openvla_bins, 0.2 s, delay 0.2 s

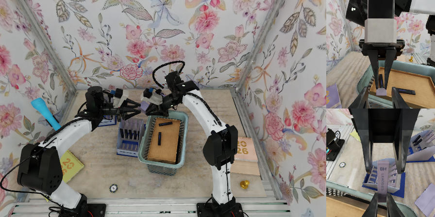R -68 18 791, -82 42 38, -9 -76 64, 13. L -112 0 767, 99 -2 13, 10 76 -64, 34. Camera 884, -1 -63 -78

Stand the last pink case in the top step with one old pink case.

129 128 127 129 129 128 18 128 128 128 128 128 128 22
